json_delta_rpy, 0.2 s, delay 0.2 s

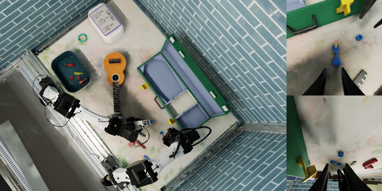R 369 -319 54, -6 35 -93, -95 -30 -5, 37. L 297 -186 32, 62 -28 -73, -44 -90 -3, 36. Camera 307 -181 1269, 8 10 -99, 77 -64 0

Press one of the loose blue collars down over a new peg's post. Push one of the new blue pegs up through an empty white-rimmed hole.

{"right": {"position": {"x": -0.3, "y": -0.3, "z": 0.2}, "rotation": {"roll": 0.3, "pitch": -0.1, "yaw": 0.0}, "grip": 0.40}, "left": {"position": {"x": -0.1, "y": -0.8, "z": 0.5}, "grip": 0.39}}
